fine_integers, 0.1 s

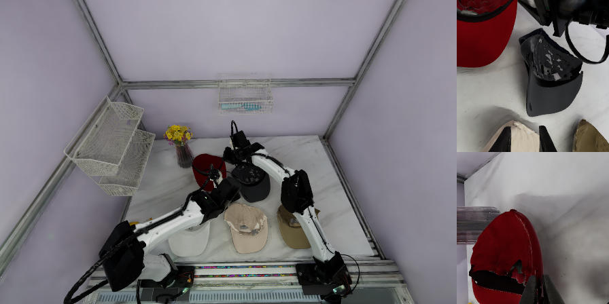R 508 82 98, 36 57 -73, 2 -79 -61, 7. L 293 50 155, 66 -27 -70, 20 -83 51, 27. Camera -92 58 883, 64 0 -77, -1 -100 -1
50809,8151,9769,-24454,1326,-4666,709,29337,4997,15500,24974,5260,8947,2692

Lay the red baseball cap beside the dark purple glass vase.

50928,8367,8105,-24534,1391,-4666,0,29359,5013,15506,24970,5269,8951,2814
